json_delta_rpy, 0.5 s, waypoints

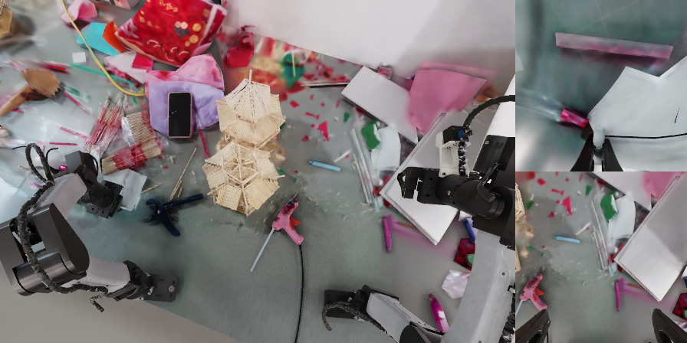R 279 -350 325, 49 1 -87, 1 -100 -1, 93. L 224 438 15, -1 0 -100, 98 -22 -1, 8. Camera 59 -3 900, 34 1 -94, 8 -100 2

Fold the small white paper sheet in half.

{"left": {"position": {"x": 33.5, "y": -7.1, "z": 57.8}, "rotation": {"roll": 1.7, "pitch": 9.3, "yaw": 0.3}, "grip": 0.00}}
